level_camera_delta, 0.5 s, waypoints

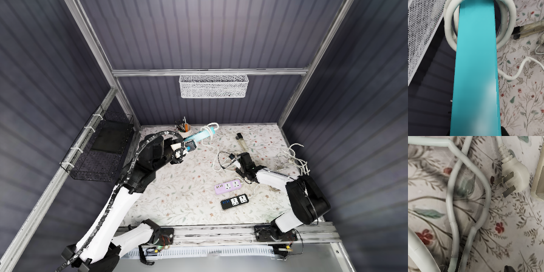R 238 860 450, 5 79 62, 66 -49 57, 44. L -85 515 377, 51 38 77, 38 70 -60, 30. Camera 912, 0 78 63, 100 1 0

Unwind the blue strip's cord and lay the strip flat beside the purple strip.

R499495500501500500502 L500500500500500500470
